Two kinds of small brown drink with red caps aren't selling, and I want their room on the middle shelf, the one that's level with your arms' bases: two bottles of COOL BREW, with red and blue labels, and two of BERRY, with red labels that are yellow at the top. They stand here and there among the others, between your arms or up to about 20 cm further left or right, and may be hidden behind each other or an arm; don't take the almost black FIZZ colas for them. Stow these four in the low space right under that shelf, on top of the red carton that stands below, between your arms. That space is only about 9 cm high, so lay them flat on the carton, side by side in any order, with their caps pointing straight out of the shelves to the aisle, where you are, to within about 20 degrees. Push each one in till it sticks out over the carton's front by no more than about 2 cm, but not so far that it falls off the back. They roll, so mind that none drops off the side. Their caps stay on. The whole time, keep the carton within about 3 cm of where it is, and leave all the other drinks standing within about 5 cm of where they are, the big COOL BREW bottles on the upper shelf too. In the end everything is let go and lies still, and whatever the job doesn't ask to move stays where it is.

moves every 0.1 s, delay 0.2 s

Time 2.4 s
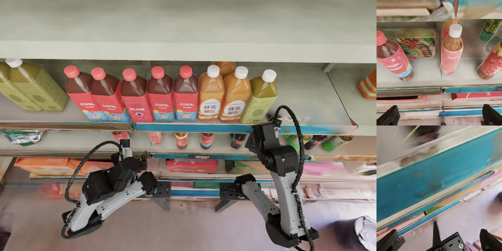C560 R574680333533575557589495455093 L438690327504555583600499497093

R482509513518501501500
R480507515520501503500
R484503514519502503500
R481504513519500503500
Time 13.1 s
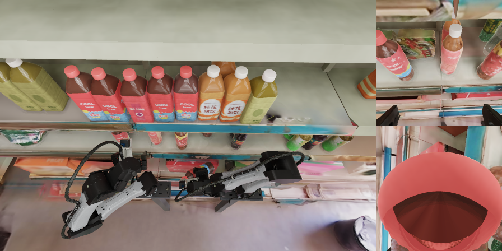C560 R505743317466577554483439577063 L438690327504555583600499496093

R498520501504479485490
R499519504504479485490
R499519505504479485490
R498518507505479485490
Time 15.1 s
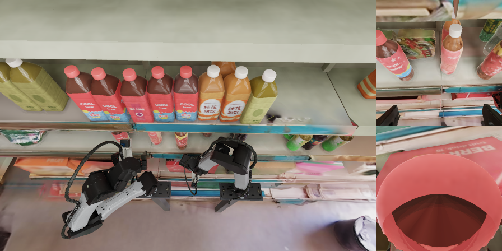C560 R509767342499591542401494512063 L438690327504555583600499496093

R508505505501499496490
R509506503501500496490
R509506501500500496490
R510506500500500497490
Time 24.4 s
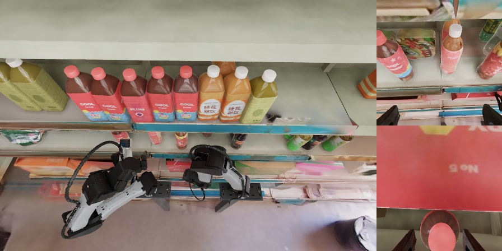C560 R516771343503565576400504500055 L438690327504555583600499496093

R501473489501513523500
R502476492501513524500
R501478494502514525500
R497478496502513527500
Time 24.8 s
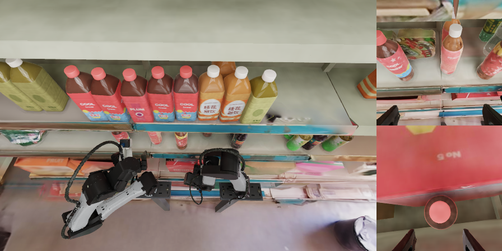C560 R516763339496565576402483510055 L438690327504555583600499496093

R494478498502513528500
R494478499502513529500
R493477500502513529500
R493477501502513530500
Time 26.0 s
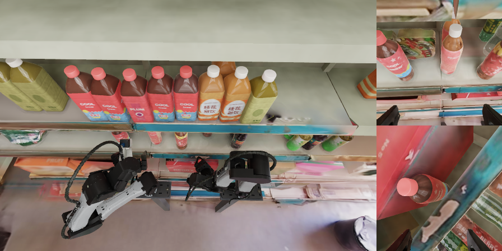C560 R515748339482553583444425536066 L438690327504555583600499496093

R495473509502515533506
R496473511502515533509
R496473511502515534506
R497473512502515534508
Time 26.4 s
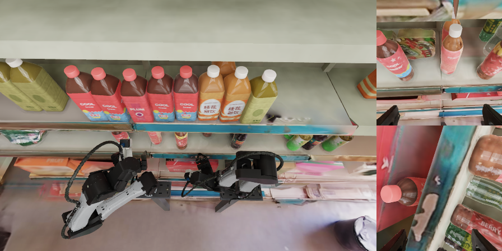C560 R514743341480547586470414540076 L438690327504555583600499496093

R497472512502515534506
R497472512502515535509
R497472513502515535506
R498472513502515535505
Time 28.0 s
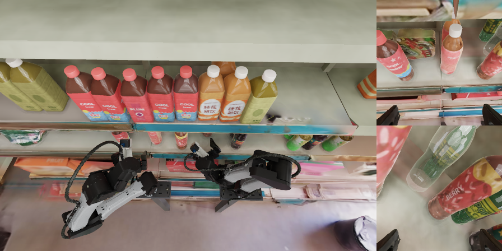C560 R518723356491524597578441522092 L438690327504555583600499496093

R505471514505510538500
R506471515505510538500
R506470515506510538500
R504475512506508533500
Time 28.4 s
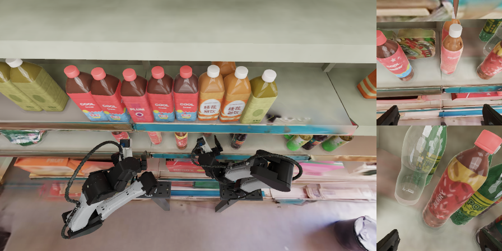C560 R521718360496519598593464511092 L438690327504555583600499496093

R502478509505506528500
R502481508505505524500
R501483507504504520500
R499483505504503517500
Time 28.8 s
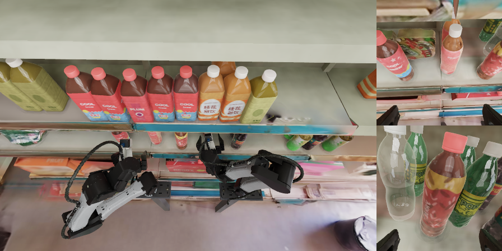C560 R524716363501517599599483502092 L438690327504555583600499496093

R496484503504501514500
R496484503504500512500
R496484503504500510500
R496484503504500510500
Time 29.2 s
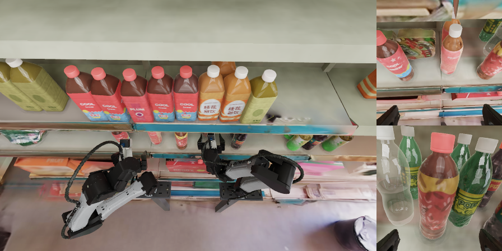C560 R525716364502516599599489499092 L438690327504555583600499496093

R495486502504500509500
R496490502503500506500
R497495501501500503500
R498499500
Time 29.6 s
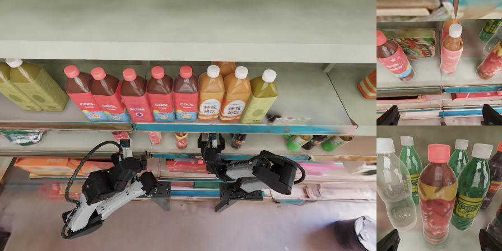C560 R524712364502513599600497499092 L438690327504555583600499496093

R499500500
R500502499
R501502499
R500502499
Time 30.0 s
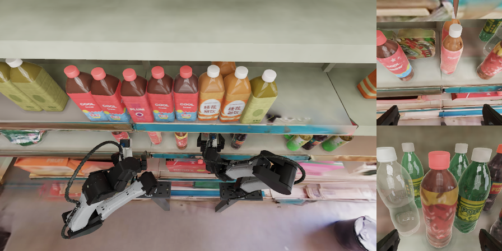C560 R524711364502512599600499498092 L438690327504555583600499496093

R500502499
hold
hold
hold
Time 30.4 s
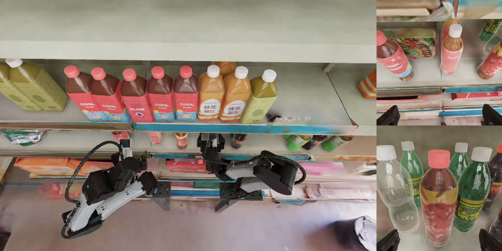C560 R524712364502513599600498498092 L438690327504555583600499496093

hold
hold
R497496514501499502500
R493492527502498503500
R492492525502498502500
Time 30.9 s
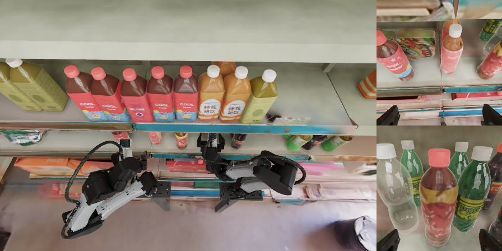C560 R524712365502513599600498499092 L438690327504555583600499496093

R490493524502496501500
R492495523502495501500
R495497525501496500500
R494498522501496500500
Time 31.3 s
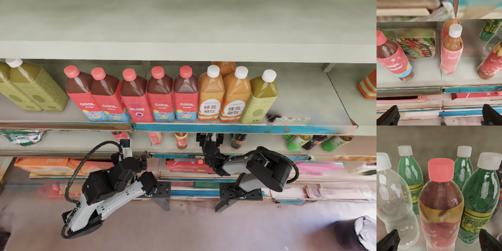C560 R523710373503513599600500497092 L438690327504555583600499496093

R493497518502496500500
R494498512502496500500
R497500509501497499500
R498500508
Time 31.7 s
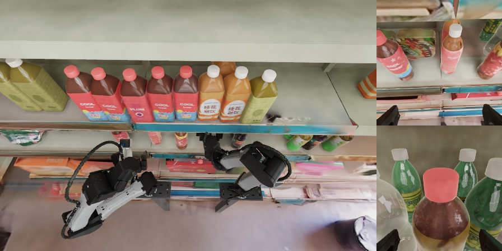C560 R523710380502513599600500498092 L438690327504555583600499496093

R500502509500499498500
R500504510
R501504509
R500503508500499498500
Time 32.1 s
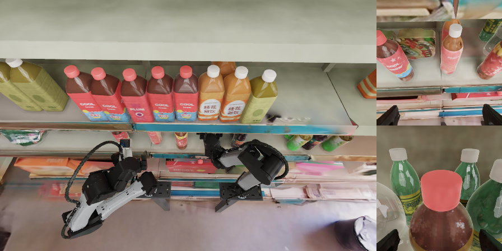C560 R524710382502513599600499498092 L438690327504555583600499496093

R499501505
R498500504
R499501502
R499502502
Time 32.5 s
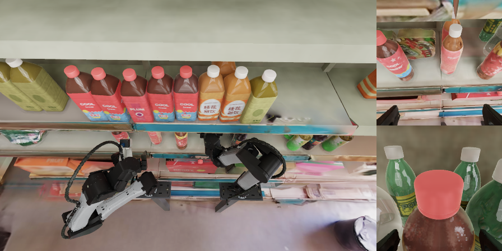C560 R524711383503513599600499498092 L438690327504555583600499496093

R499501502
R499501502
hold
hold
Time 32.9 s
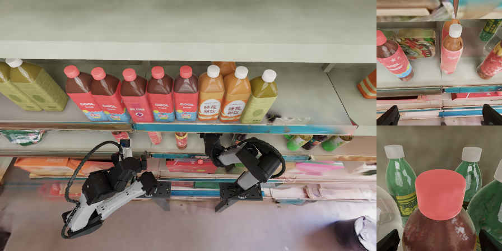C560 R524711384502514599600498498092 L438690327504555583600499496093

hold
hold
hold
hold
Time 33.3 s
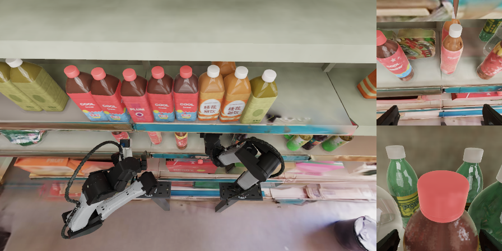C560 R524711384502513599600498499092 L438690327504555583600499496093

R501501499499500500460
R501501499499500500460
R501501499499500500460
R500501499499500500460
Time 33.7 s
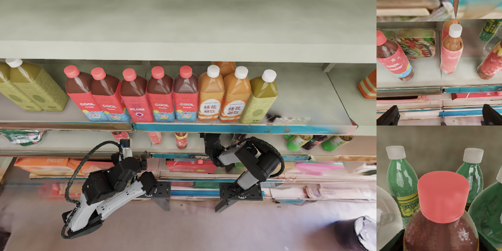C560 R524711384502513599600498499063 L438690327504555583600499496093

R500501499499500500460
R500501499499500500460
R501482497505502505490
R502462496510503509490
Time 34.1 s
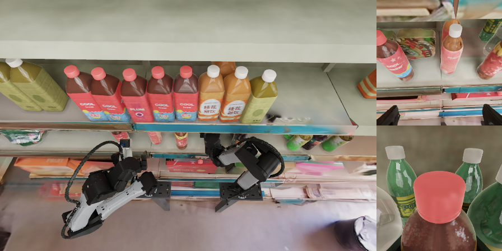C560 R524711384502513599600498498063 L438690327504555583600499496093

R496464483510500507490
R490466471510498505490
R490469474510498505490
R491474472509498503490
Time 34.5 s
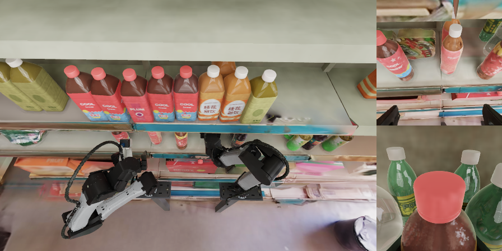C560 R523709380499513599600497501063 L438690327504555583600499496093

R492476470508499501490
R494477470508500501490
R491476467508497501490
R492477466507497500490
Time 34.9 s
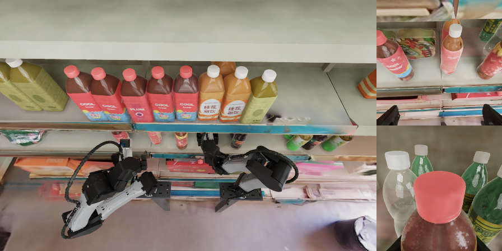C560 R517709369491513599599490510063 L438690327504555583600499496093

R494479470506498500490
R490476470506497499490
R488476470506497497490
R488475473505497497490
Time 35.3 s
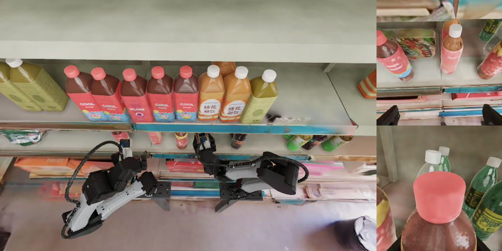C560 R511708359482513598596483520063 L438690327504555583600499496093

R488478472505495495490
R487480471504494492490
R482483468504490490490
R478485469503488490490
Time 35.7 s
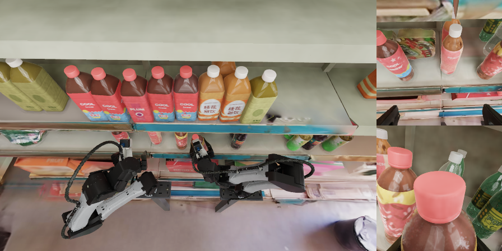C560 R506708348471515595590469532063 L438690327504555583600499496093

R481490473504488488490
R483494474504488487490
R484497475504487486490
R483497476504487486490
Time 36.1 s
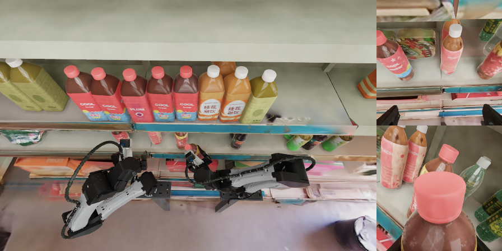C560 R500711337458522588575453547063 L438690327504555583600499496093

R483498477505487486490
R483499477505486486490
R483502478505485485490
R484503479506485485490
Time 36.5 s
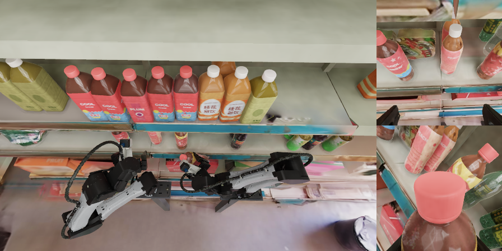C560 R497717329449532580554439558063 L438690327504555583600499496093

R483503479506484485490
R482504478506483486490
R480503478506482488490
R477502478506482490490
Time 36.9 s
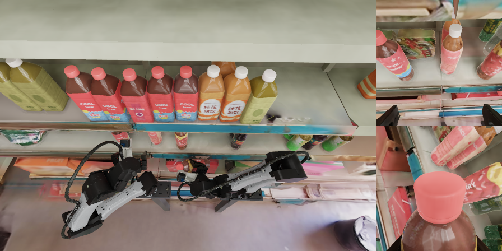C560 R495725322444544570528430566063 L438690327504555583600499496093

R478503479507481490490
R478504480507481490490
R477504482507481492490
R477505483507480492490
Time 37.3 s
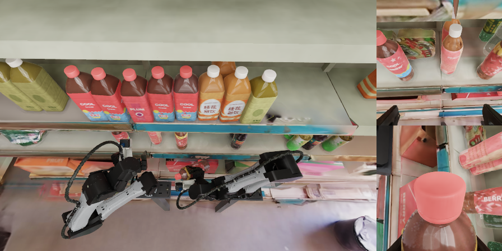C560 R493734316442555560499426568063 L438690327504555583600499496093

R476507484507479493490
R475508485507479493490
R474509486507478494490
R474509489507478494490
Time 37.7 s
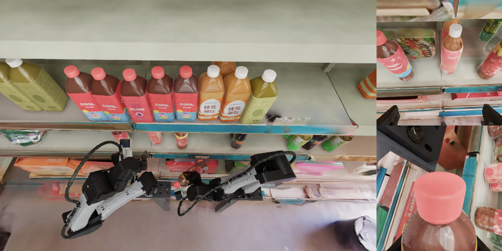C560 R491742311441565548471428563063 L438690327504555583600499496093

R472508494507477496490
R469507497507476497490
R467506503508475499490
R465505507509474500490
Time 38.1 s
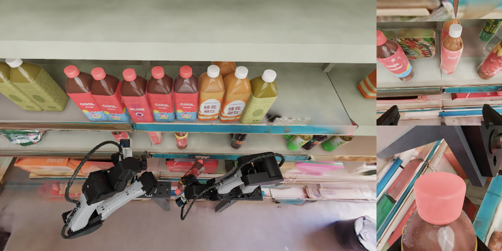C560 R491753308445575536447435554063 L438690327504555583600499496093

R465502518511473501490
R465499527512472501490
R468495535514472503490
R472492539515473503490
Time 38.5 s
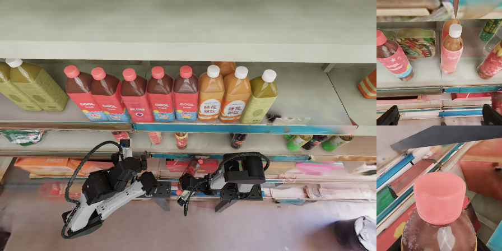C560 R489761313449582526429443540063 L438690327504555583600499496093

R476491535514475504490
R480491536514477504490
R484492538514478504490
R485491534513482504490
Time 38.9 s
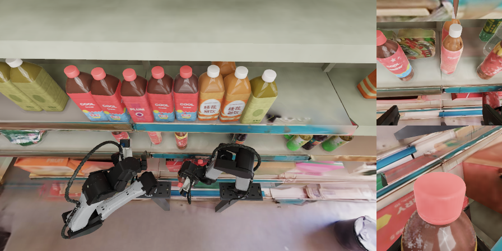C560 R489764325450584520419446523063 L438690327504555583600499496093

R481489538513485507490
R478488540513487509490
R477487532511489509490
R485493519508492506490
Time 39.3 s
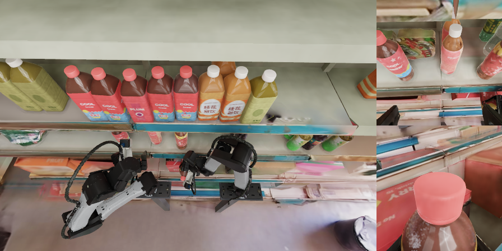C560 R490766335450584519416447512063 L438690327504555583600499496093

R490498506505493504490
R495503500503494502490
R497505499502496501490
R497503500503497501490
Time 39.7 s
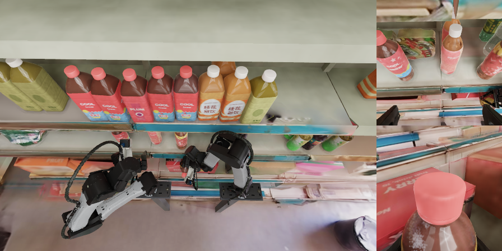C560 R492768337451585517415449509063 L438690327504555583600499496093

R498502500503497501490
R498502500503497501490
R498502501502497501490
R497501502503497502490
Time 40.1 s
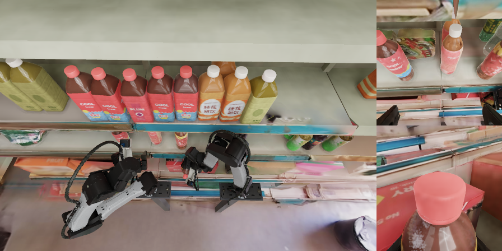C560 R494771336453587515413452510063 L438690327504555583600499496093

R497501501503498502490
R499502500502498501490
R500503500
R500502500
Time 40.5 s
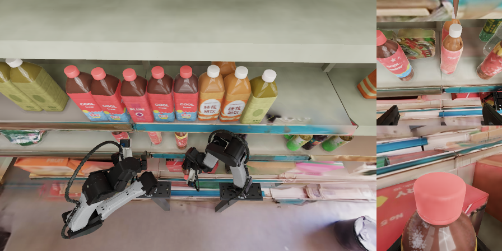C560 R494771336454588515412453509063 L438690327504555583600499496093

R500502500
hold
hold
hold
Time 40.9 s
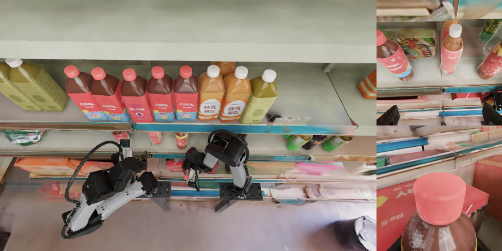C560 R494772336454588515412453509063 L438690327504555583600499496093

hold
hold
hold
hold
R498499501
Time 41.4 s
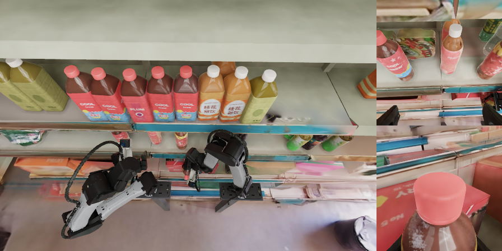C560 R495772336454587515412452508063 L438690327504555583600499496093

R498499501
R498499501
R498499501
R498499500500500500531
R498499500500500500531
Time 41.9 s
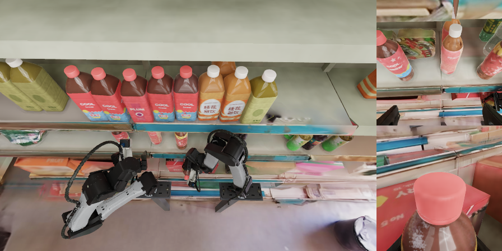C560 R495772336454587515412452507063 L438690327504555583600499496093

R498499501500500500526
R502502498
R505504496498500497500
R506504496498500497500
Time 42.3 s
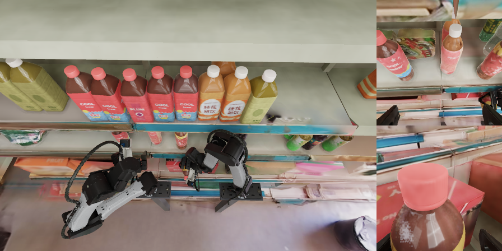C560 R493771337451586517414450506092 L438690327504555583600499496093

R506504496498500497500
R505503496498500498500
R503502497
R504505492503503497500
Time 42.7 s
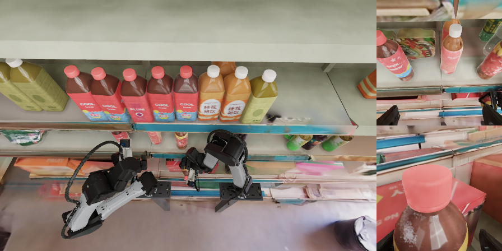C560 R493772336453587516413451507092 L438690327504555583600499496093

R504509487508506496500
R501511482514510496500
R498511483519514497500
R495506491523518498500
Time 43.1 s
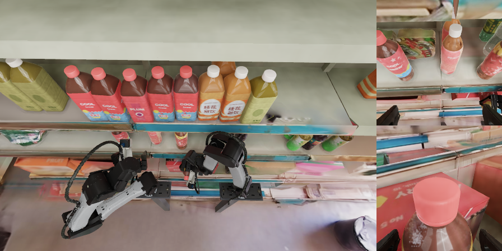C560 R494774331457588520411455505092 L438690327504555583600499496093

R493501497525521500500
R495494502526522503500
R498491503527522504500
R507487503527521504500
